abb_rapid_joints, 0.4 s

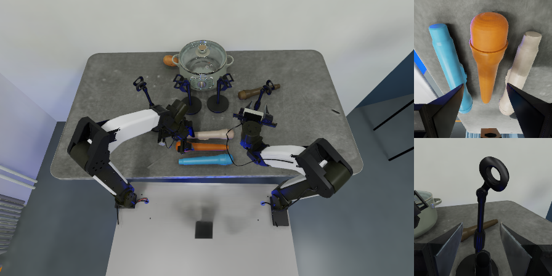R joints 39 81 22 56 56 2, 345 -215 186, 95 -30 -6, -30 -95 1, 52. L joints -37 93 59 -39 18 -131, 233 50 73, -1 -42 -91, 100 2 -2, 61. Camera -175 -23 888, 47 1 -88, 1 -100 -1
T_ROB_R: MoveAbsJ [39.4,80.6,22.2,55.6,56.3,2.1], vmax, fine, tool0;
T_ROB_R: g_MoveTo 52.4;
T_ROB_L: MoveAbsJ [-37.5,92.7,58.6,-39.5,18.5,-130.6], vmax, fine, tool0;
T_ROB_L: g_MoveTo 61.0;

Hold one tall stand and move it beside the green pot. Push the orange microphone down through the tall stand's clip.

T_ROB_R: MoveAbsJ [31.6,88.8,28.0,59.2,49.4,2.2], vmax, fine, tool0;
T_ROB_R: g_MoveTo 43.3;
T_ROB_L: MoveAbsJ [-37.1,98.8,54.6,-29.7,18.2,-130.2], vmax, fine, tool0;
T_ROB_L: g_MoveTo 60.3;
